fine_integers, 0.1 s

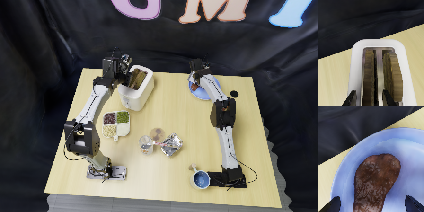R 588 -192 56, 48 -24 -84, -49 -87 -3, 83. L 472 228 237, 71 -27 -65, -36 -93 0, 35. Camera -100 44 1002, 46 1 -89, 6 -100 1
58795,-19155,5575,28172,-7445,8370,8276,47232,22829,23730,26842,-4996,12279,3485

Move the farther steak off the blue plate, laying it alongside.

58795,-19155,5575,28172,-7445,8370,7750,47646,22735,23131,26843,-4997,12280,3412
